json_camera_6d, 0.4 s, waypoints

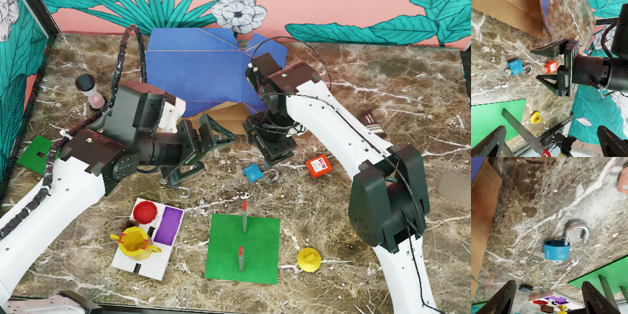R 54 -9 878, -22 49 84, 49 80 -34, 64. L -41 -9 739, 73 4 68, 60 -50 -62, 96. Camera 873, -2 -42 -91
{"right": {"position": [0.054, -0.009, 0.878], "rotation": [0.842, -0.342, 0.417, 0.493, 0.802, -0.337], "gripper": 0.064}, "left": {"position": [-0.041, -0.009, 0.739], "rotation": [-0.317, -0.865, 0.389, 0.600, -0.501, -0.624], "gripper": 0.096}}

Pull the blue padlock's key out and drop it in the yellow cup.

{"right": {"position": [0.056, -0.002, 0.877], "rotation": [0.847, -0.330, 0.417, 0.489, 0.791, -0.368], "gripper": 0.063}, "left": {"position": [-0.041, -0.009, 0.739], "rotation": [-0.312, -0.861, 0.402, 0.595, -0.506, -0.624], "gripper": 0.096}}
